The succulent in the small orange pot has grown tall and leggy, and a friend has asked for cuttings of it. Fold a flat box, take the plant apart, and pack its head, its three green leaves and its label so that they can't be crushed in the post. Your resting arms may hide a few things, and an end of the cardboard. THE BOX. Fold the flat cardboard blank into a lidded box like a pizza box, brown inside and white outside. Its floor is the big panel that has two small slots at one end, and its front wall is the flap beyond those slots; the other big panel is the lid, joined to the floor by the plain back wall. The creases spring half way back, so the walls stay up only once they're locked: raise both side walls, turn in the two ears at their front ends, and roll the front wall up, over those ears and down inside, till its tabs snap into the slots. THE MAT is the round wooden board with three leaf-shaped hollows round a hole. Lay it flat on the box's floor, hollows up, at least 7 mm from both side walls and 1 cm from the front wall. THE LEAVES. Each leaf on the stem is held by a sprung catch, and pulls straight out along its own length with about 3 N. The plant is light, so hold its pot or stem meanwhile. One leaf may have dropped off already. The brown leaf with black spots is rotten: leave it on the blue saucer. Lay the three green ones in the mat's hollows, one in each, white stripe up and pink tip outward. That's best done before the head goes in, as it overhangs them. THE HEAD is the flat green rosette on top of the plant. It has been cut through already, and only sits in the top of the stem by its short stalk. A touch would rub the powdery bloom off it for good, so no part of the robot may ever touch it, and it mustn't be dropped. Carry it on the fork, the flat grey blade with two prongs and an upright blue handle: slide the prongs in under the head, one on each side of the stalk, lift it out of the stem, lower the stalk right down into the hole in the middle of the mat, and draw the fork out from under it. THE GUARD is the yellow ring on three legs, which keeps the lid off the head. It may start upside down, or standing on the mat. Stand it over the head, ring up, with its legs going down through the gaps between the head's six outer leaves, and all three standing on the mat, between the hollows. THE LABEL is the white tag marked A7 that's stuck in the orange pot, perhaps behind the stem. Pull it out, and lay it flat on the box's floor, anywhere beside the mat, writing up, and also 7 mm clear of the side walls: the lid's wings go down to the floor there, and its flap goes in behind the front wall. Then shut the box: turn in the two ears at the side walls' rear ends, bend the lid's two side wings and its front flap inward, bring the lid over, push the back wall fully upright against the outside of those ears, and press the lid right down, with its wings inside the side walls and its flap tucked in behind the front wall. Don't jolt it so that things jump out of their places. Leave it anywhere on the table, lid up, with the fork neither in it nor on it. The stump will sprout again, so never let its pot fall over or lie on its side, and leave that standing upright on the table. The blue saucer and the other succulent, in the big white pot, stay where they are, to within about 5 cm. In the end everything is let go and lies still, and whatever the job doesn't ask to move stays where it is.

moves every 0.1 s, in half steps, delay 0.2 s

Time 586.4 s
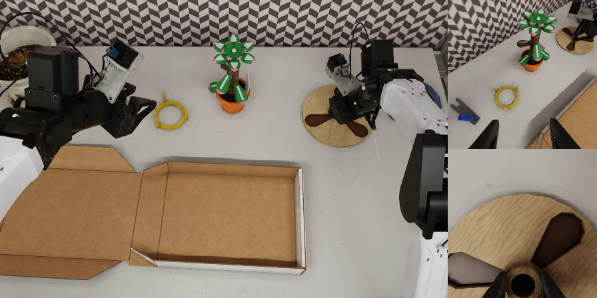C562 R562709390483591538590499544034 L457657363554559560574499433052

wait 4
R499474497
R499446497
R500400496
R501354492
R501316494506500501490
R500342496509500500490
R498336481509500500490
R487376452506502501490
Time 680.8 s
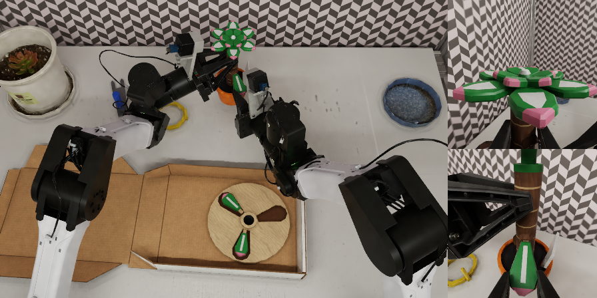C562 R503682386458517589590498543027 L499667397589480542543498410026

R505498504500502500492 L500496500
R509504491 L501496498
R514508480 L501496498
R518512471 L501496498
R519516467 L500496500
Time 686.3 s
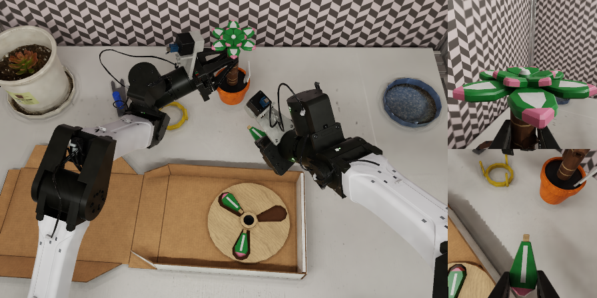C562 R514683355455573552567489573027 L499667397589480542543498410026

R508472440492446483490
R510474439490446482490
R513476438490448482490
R514484436489448482490
R515492434487448481490
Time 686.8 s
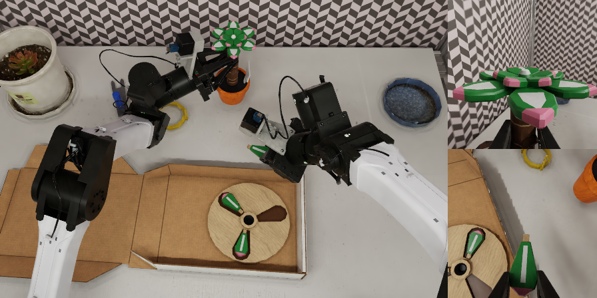C562 R515681346452581533540487590027 L499667397589480542543498410026

R515496434485448480490
R515500434483448479490
R515502432481448478490
R516502430481448478490
R513502427479448477490
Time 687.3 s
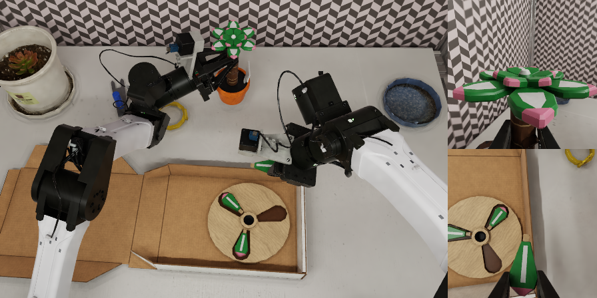C562 R517679338456588516510487599027 L499667397589480542543498410026

R515522428481452478490
R518538436481456478490
R519538449485468484490
R517544462486480487490
R516544470488490492490
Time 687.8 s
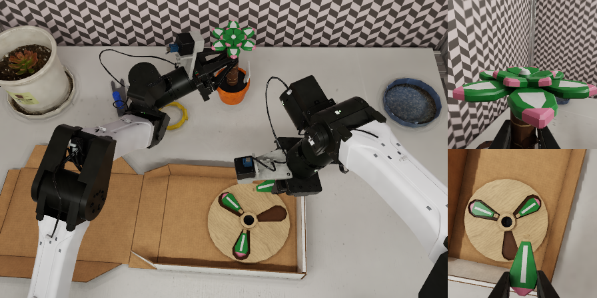C562 R518682330464593499481493598027 L499667397589480542543498410026

R513542477489496495490
R508538482493498497490
R506530487495498498490
R505526489495498498490
R505524489495498498490
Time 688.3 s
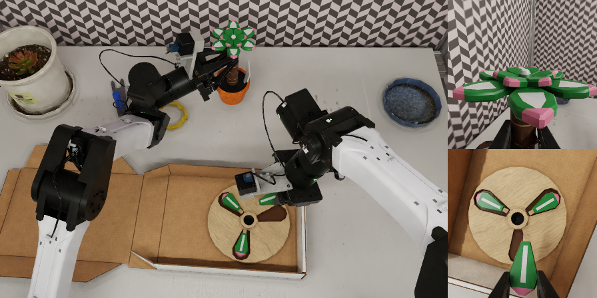C562 R519689327468594494475497597027 L499667397589480542543498410026

R506526487493500497490
R507526484493500497490
R507522484493500497490
R507514484493500497490
R507508485492500499490
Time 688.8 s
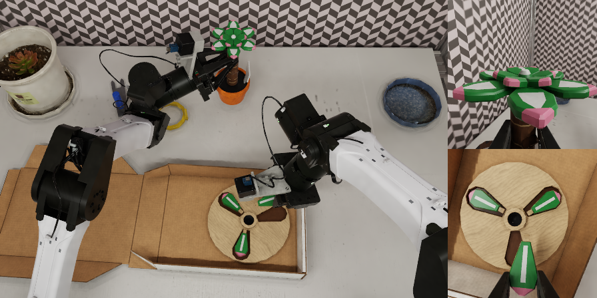C562 R519693327467594495474496597027 L499667397589480542543498409026

R507506485490500498490
R507508484490500498490
R507506484490500498490
R507504484492500499490
R505502485492500499490
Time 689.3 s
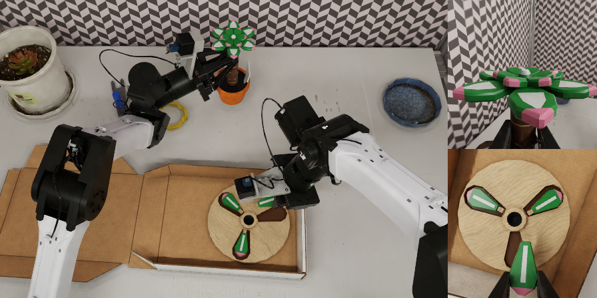C562 R519694327468595495474496597027 L499667397589480542543498409026

R503502488
R501502492
hold
hold
hold
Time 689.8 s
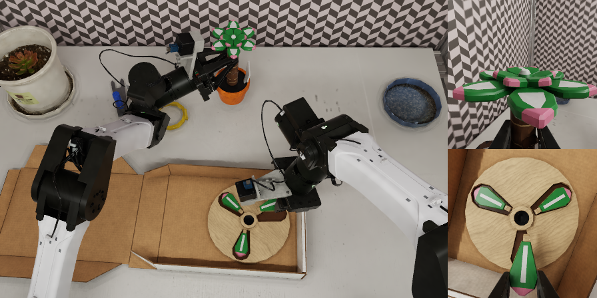C562 R520694325469595492474500597027 L499667397588480542543498409026

hold
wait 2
R502510501501496494490
R504516502500494491490
R505522502500492487490
R505514504501494487490
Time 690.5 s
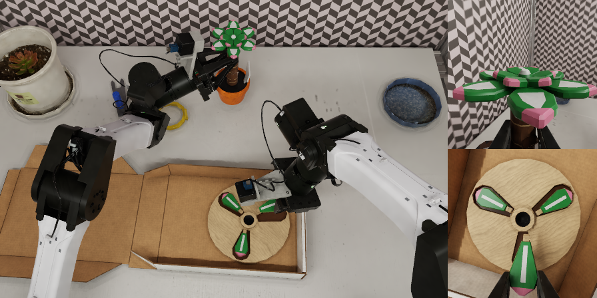C562 R520695325469595491474501596027 L499667397589480542543498409026

R502508505503494488490
R503506508505492489490
R502508510506492487490
R503510512504492486490
R501504512505492489490
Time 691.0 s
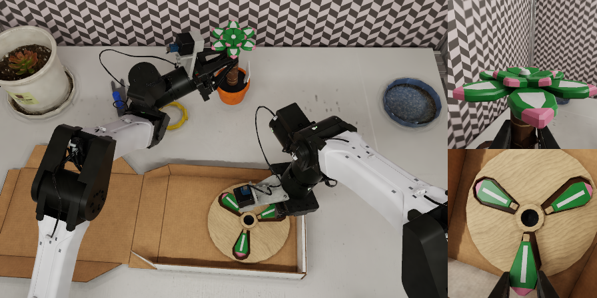C562 R520699324474596486471506596027 L499667397588480542543498409026

R500496513506494492490
R501492512507496494490
R499490511507498494490
R499492511506498496490
R500492509506498496490
